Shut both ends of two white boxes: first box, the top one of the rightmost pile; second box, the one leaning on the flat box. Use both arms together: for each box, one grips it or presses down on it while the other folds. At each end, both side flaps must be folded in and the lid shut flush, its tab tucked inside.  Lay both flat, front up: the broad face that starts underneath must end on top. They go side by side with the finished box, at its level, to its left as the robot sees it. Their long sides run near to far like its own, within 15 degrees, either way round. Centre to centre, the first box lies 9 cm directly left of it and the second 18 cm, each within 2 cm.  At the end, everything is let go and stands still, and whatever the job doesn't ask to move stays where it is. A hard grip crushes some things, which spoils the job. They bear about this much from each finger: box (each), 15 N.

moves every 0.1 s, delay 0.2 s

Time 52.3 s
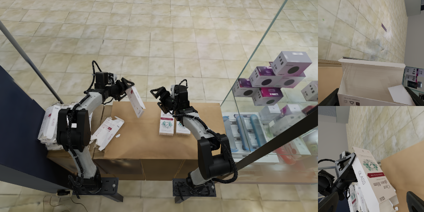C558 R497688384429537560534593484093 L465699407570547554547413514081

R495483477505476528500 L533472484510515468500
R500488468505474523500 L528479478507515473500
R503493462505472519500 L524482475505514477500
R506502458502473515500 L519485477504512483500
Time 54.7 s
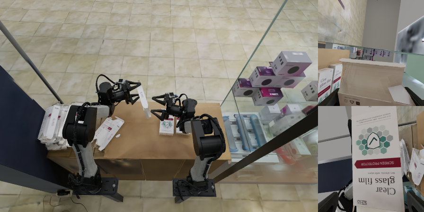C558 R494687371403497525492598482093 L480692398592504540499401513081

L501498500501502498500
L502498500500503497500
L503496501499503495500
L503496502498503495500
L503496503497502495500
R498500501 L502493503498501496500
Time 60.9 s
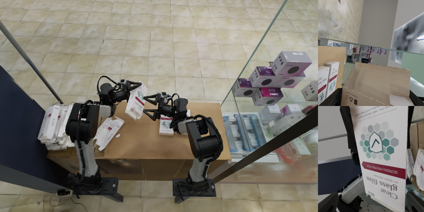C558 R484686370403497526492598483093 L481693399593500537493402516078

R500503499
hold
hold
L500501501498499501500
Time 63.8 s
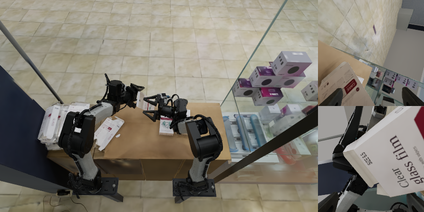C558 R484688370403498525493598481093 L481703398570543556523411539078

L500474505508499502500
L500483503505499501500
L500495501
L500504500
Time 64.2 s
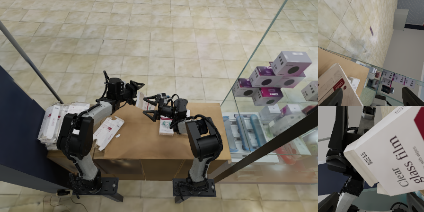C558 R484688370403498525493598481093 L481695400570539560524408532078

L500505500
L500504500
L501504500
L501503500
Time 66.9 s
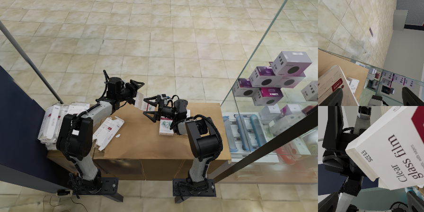C558 R484689369403498525493598481093 L481695400569540560524409532078

R501498497
hold
hold
hold
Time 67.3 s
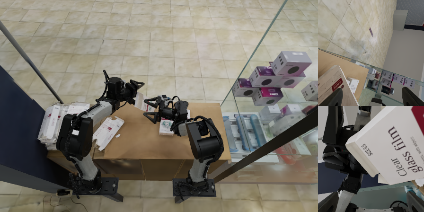C558 R484688367403497525493598482093 L481695400569540560524409532078

hold
R502503500502500498500
R504506500504501496500
R508507501510502493500
R511510502515503490500
R514513504523504487500
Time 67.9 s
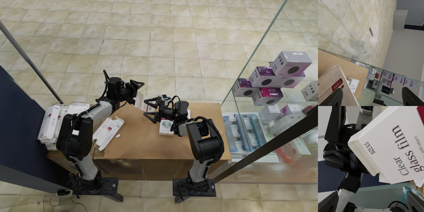C558 R485688367403498525494599486093 L481695400569540560524409532078

R514516504529504485500
R514519505534504483500
R513519507537504483500
R512519508540505482500
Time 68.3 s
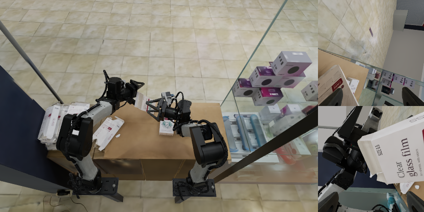C558 R489688367404501529505599512093 L481695400569540560524409532078

R512519510542505481500
R511520512543506480500
R511519514543506480500
R511521515543506479500
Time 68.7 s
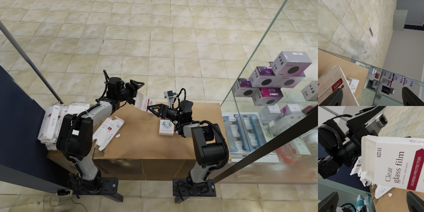C558 R492692368406505534524581554093 L481695400569540560524409532078

R511524516542507478500
R510527517541507478500
R510530518540507477500
R509531519540507476500
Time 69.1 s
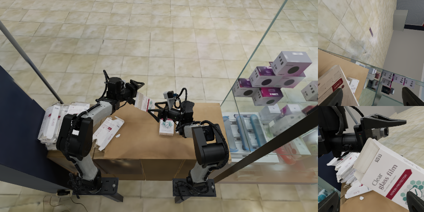C558 R494694371408506540537549579093 L481695400569540560524409532078

R510530519541507476500
R510529519541507475500
R510529519541507475500
R509529518540507474500
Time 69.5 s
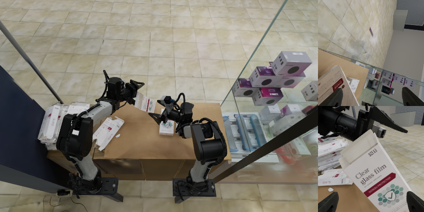C558 R496699374412509547547505588093 L481695400569540560524409532078

R509529517539507474500
R503527516527505480500
R496525515514503487500
R493521512505501493500
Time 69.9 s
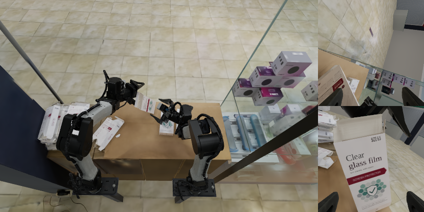C558 R498705378417510554547460579093 L481695400569540560524409532078

R491515511502500496500
R492510510
R494507510
R495508509
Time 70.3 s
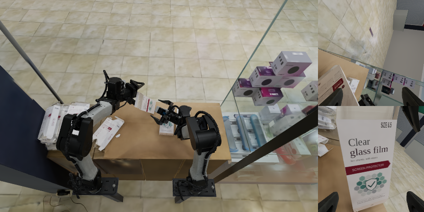C558 R498709379418512556544450575093 L481695400569540560524409532078

R495508508
R496509508
R496509508
R497508506
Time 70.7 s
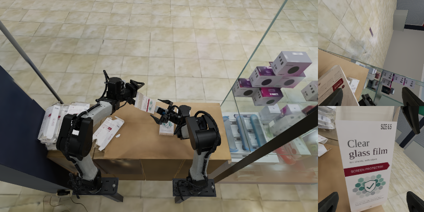C558 R497709380418512556543449574093 L481695400569540560524409532078

R498504503
R499502501
hold
hold
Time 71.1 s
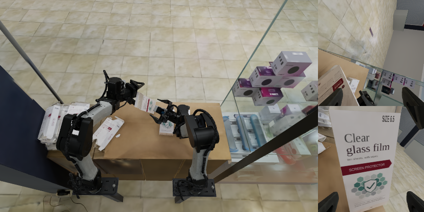C558 R496711382418513556543449574093 L481695400569540560524409532078

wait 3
R497502501499501500500
R494504502499503499500
R489505505499503499500
R487505508499503499500
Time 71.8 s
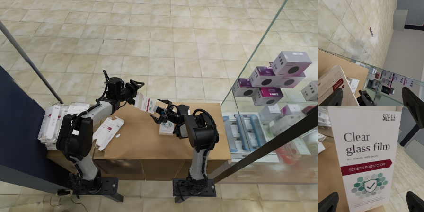C558 R496712382419513557544449574093 L481695400569540560524409532078

R487504512
R488504513499503499500
R488504512
R489505511497501499500
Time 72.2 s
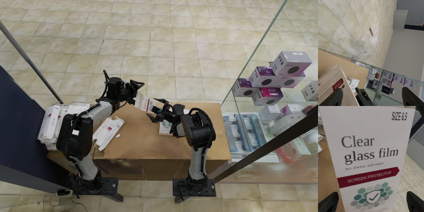C558 R491712384419513558544448573093 L481695400569540560524409532078

R491506507497501499500
R493507505496500499500
R496508501496500499500
R498507500496500499500
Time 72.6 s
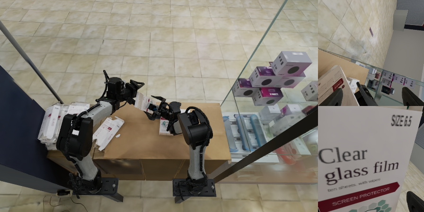C558 R487711388420512558544446572093 L481695400569540560524409532078

R500507500496501499500
R501507500496501499500
R501506499496500499500
R500506499496500499500
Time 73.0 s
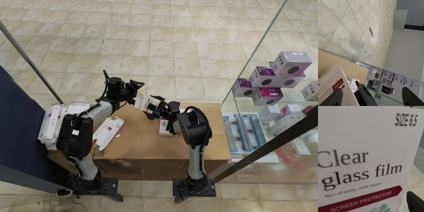C558 R487712388420513558544447572093 L481695400569540560524409532078

R500505499
R500502500
hold
hold
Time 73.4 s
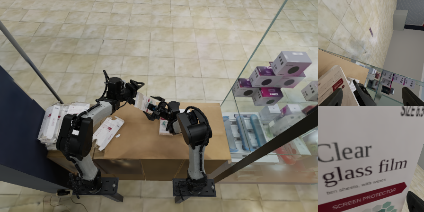C558 R487713388420515558544448574093 L481695400569540560524409532078

hold
hold
R500498500501500501490
R500498500501500501490
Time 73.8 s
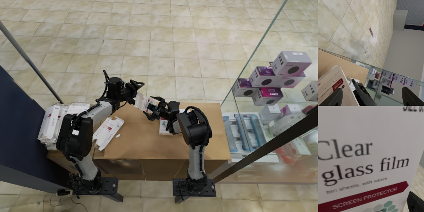C558 R487714388420516558544449574093 L481695400569540560524409532078

R500498500501500501494
hold
hold
hold
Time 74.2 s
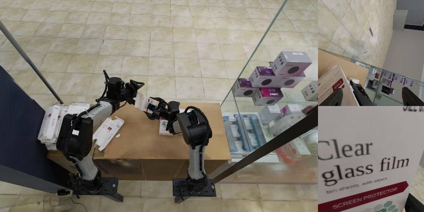C558 R487714388420516558544449574083 L481695400569540560524409532078

R500498500501500501491
R500499500500500501491
R500500499500500500495
hold
hold
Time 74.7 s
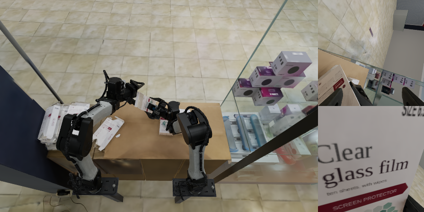C558 R487713388420515558544449574077 L481695400569540560524409532078

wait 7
R502500498
R504499497498499500500 L501500499500501500500
R508494495 L499500496500503499500
R512489494497499499500 L496499494499505498500
R514479490498498500500 L492498489499508497500
R516468489499497500500 L489494484499512495500
R507461491509490501500 L483492477500516493507
R498461492516483501500 L482487472500519491507
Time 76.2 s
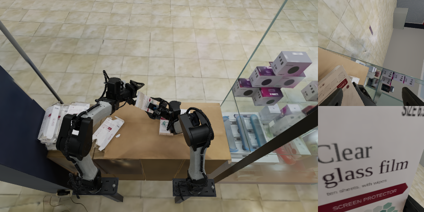C558 R488711387420516558544450574077 L480696399571539558524408532078

R492467495521479500500 L486483468501521490512
R490464499526478500500 L490479466503522489509
R490468501528478499500 L495477464503522488505
R491476500527478498500 L498477463503522488500
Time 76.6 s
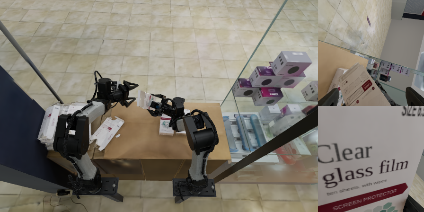C558 R488700386413507549536441572077 L472696396580534550521407530090

R492480499527479498500 L500476464503521488500
R493482498527479498500 L501476465504521488500
R494485497527480498500 L501476466504521488500
R494488497527480498500 L501476467504521488500
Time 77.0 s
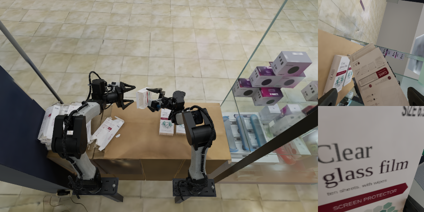C558 R484692388405498532522423560077 L471693390590524537515405526092

R495492498526481498500 L501478470504519488500
R496495499526482498500 L500480472504518489500
R497499500523484498500 L504486482504512492500
R498501501520486498500 L508491491504507496500
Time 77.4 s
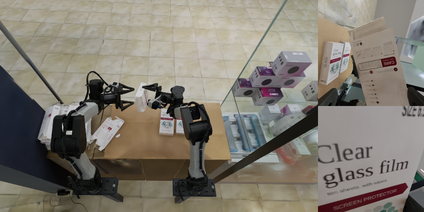C558 R480688388401493512511410541077 L471689384596515523510403521092

R499503503515490498500 L509495494500505497500
R500504505511493498500 L509498494496504497500
R501505504506496499500 L508500493495504497500
R502505504503498499500 L505501493495504498500
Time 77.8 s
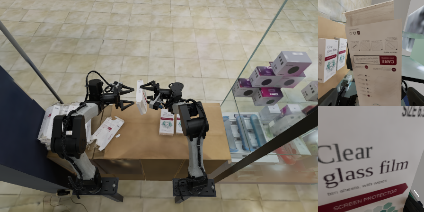C558 R478687388400493498506403523077 L472686382598510519507402516092

R503506503 L502501495496503498500
R503504504 L502501495497503498500
R503504504 L502501495497503498500
R503505505 L502501495497503499500
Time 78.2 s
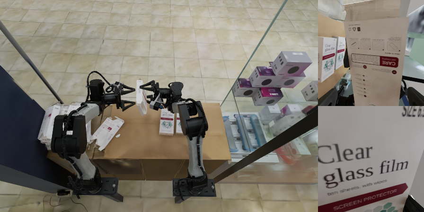C558 R478687388400494495505402518077 L473686382598510518506402517093

R503504505 L502502495497503499500
R503504504 L501501495497503499500
R503504503497500499500 L501501496497503499500
R502503503 L501501497498502499500
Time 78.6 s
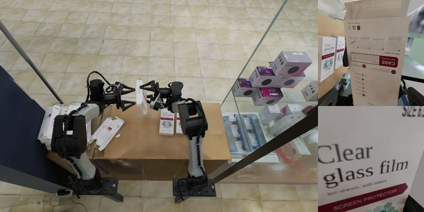C558 R478687388400494494505402517077 L473686382598509518506402518093

R501502502
hold
hold
hold
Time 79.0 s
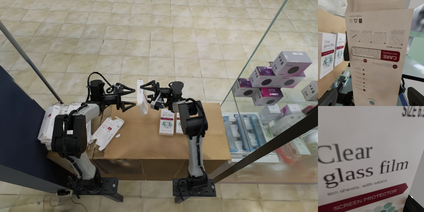C558 R479688389400495495504402518077 L473687380598509515505402520093

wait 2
L504498505502499501500
L508496509503498501500
L514497511503498501500
L516496514504497501500
L517496515505496501500
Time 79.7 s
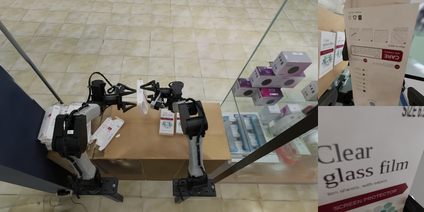C558 R479688389400495495504402518077 L475687380599509513506402521093

L517496516505495501500
L515496515504494501500
L513497515503494500500
L508496514503495500500
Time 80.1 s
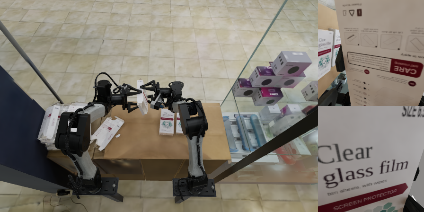C558 R479688389400495495504402519077 L483689380599509511507403522093

L504496513503495500500
L500495512503495501500
L499494512503495501500
L499495511503495501500
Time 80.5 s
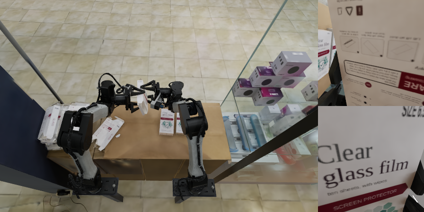C558 R479688389400495495504402520077 L485689380599509511506403523093

L499496511503495501500
L499497510503495501500
L499496509503496500500
L499497507502497500500
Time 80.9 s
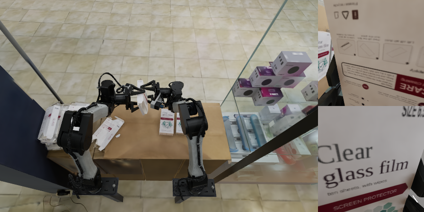C558 R479688389400495495504402520077 L485689381599509512506403522093

L500497504
L500498502
hold
hold
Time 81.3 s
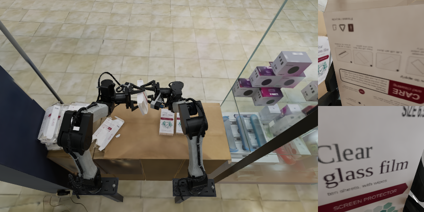C558 R479688389400495495504402520077 L485688383598509515506402521093

hold
hold
hold
L500500499500500500490
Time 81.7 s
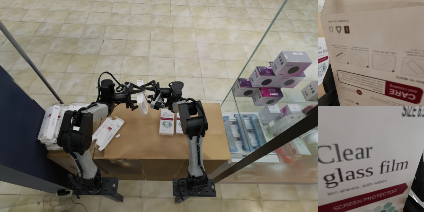C558 R479688389400495495504402520077 L485688383598509516506402520093

L500500499500500500490
L500500499500500500494
hold
hold
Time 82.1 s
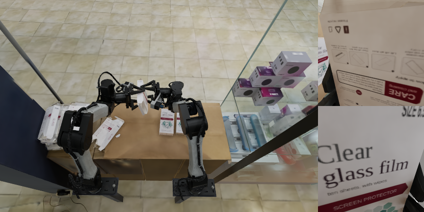C558 R479688389400495495504402520077 L485688383598509516506402520083

hold
L500501499500500500491
L500501499500500500491
L500501499500500500495
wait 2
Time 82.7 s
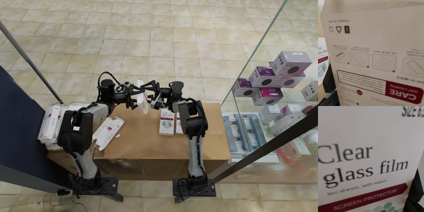C558 R479688389400495495504402519077 L485688383598509516506402520077

hold
hold
hold
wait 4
R500500500500501500508
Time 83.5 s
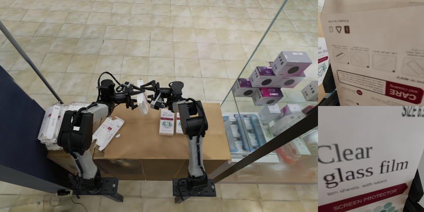C558 R479688389400495494504402519077 L485688383598509516506402520077

R500500500500501500508
R500500500500501500505
hold
hold
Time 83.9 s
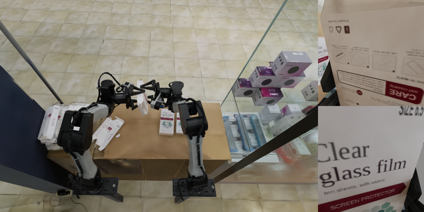C558 R479688389400495494504402519084 L485688383598509516506402520077

hold
R500500500500501500509
R500500500499500500509
R507501501498502499505
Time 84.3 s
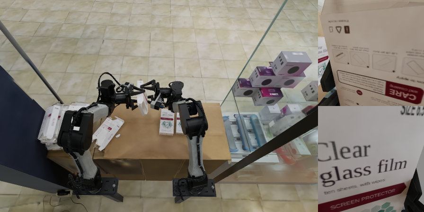C558 R479688389400495495504402518088 L485688383598509516506402520077

R514502502497504499500
R528502503497509498500
R541496505499513498500
R547487500487512498500 L498498502
